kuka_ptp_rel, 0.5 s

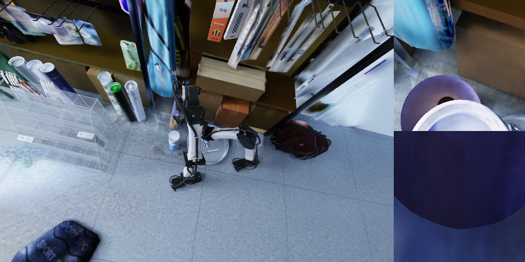R joints 52 114 70 43 19 0, 398 198 244, 83 56 -1, 56 -83 0, 66. L joints -9 100 146 -91 -2 -2, 359 178 438, 71 -7 -70, -10 -100 0, 65. Camera -112 366 1193, 35 -24 -91, -29 -95 14

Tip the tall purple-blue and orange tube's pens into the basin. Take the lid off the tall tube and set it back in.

R: PTP_REL {A1 -0.03, A2 -0.04, A3 -0.07, A4 -0.20, A5 0.00, A6 0.08}
R: GRIP(44.6)
L: PTP_REL {A1 0.10, A2 -1.41, A3 -6.33, A4 4.81, A5 0.07, A6 0.07}
L: GRIP(60.2)
